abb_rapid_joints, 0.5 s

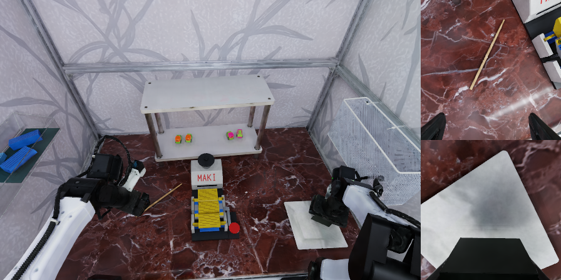R joints -25 75 42 -46 1 7, 211 -406 63, 14 -9 -99, -53 -85 1, 64. L joints -6 65 58 -57 8 15, 252 248 183, 41 -19 -89, -42 -91 1, 87. Camera -116 22 828, 70 -4 -72, -6 -100 0
T_ROB_R: MoveAbsJ [-24.7,75.5,42.4,-45.9,1.4,6.8], vmax, fine, tool0;
T_ROB_R: g_MoveTo 63.7;
T_ROB_L: MoveAbsJ [-6.4,64.6,57.9,-57.3,7.8,14.8], vmax, fine, tool0;
T_ROB_L: g_MoveTo 87.3;

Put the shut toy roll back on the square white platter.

T_ROB_R: MoveAbsJ [-24.9,75.1,41.5,-45.5,0.9,5.7], vmax, fine, tool0;
T_ROB_R: g_MoveTo 53.3;
T_ROB_L: g_MoveTo 87.9;
